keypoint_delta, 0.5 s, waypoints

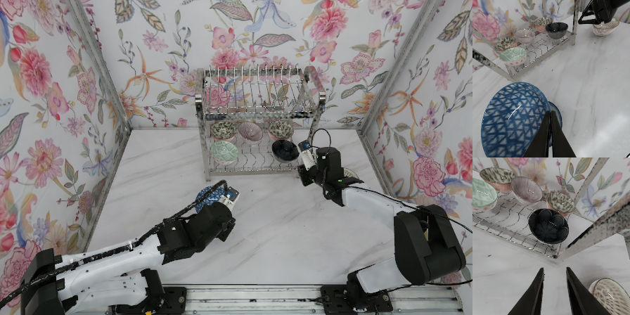R 248 723 578, -18 56 81, 91 -22 36, 32. L -25 695 377, 36 58 73, 82 18 -55, 5. Camera 870, 0 76 65, 100 0 0

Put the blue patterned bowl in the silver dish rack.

R619526440519534478530535474 L491304574531464504539473499
